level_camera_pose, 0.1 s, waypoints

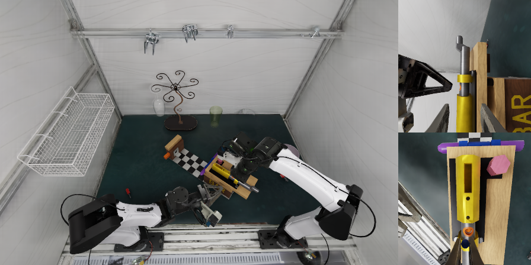R 159 680 346, -21 97 13, 60 2 80, 9. L 89 713 286, 92 9 37, -6 99 -11, 37. Camera 887, 1 76 65, 100 -1 0
R540670337479597513560502580009 L522678322592509537494599489037

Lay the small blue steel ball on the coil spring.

R540671337479597513560502580005 L522678322592510538494599490037
